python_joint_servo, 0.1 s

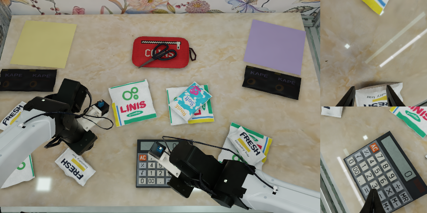R joints 59 78 40 -17 0 -1, 172 -21 82, 29 48 -82, 86 -51 0, 0. L joints -16 89 54 -51 2 26, 259 226 62, 7 -6 -100, -67 -75 0, 44. Camera -8 1 864, 42 1 -91, 0 -100 -1
right.servo_j([1.026, 1.365, 0.694, -0.301, 0.000, -0.009])
right.gripper.move(0.000)
left.servo_j([-0.280, 1.558, 0.948, -0.889, 0.038, 0.449])
left.gripper.move(0.044)

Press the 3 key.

right.servo_j([1.026, 1.418, 0.726, -0.275, 0.005, -0.003])
left.servo_j([-0.286, 1.560, 0.997, -0.993, 0.006, 0.428])
left.gripper.move(0.043)
